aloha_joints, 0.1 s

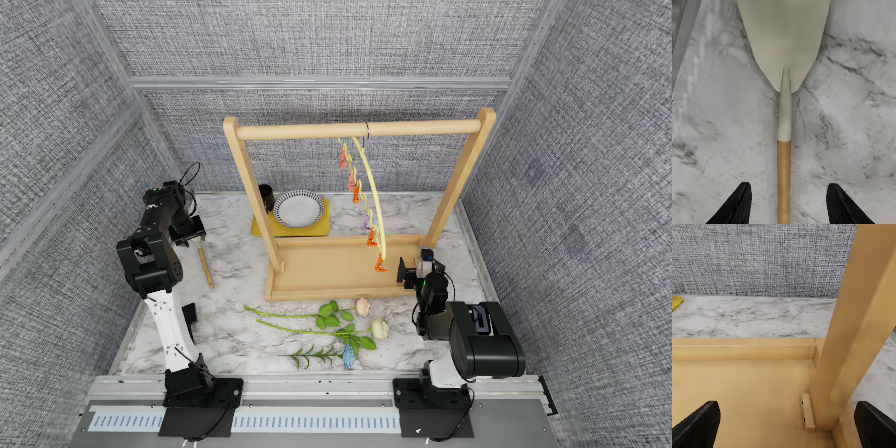R joints -1 87 11 62 0 -1, 357 -306 103, 97 -1 -23, 0 -100 3, 92. L joints 18 135 123 -73 -1 -13, 457 449 67, 7 5 -100, 50 -87 0, 51. Camera -124 -51 892, 62 0 -78, 0 -100 0
[0.307, 2.362, 2.140, -1.267, -0.025, -0.221, 0.55, -0.011, 1.513, 0.184, 1.088, -0.007, -0.020, 1.00]

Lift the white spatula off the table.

[0.309, 2.361, 2.132, -1.265, -0.022, -0.216, 0.54, -0.011, 1.513, 0.184, 1.088, -0.007, -0.020, 1.00]
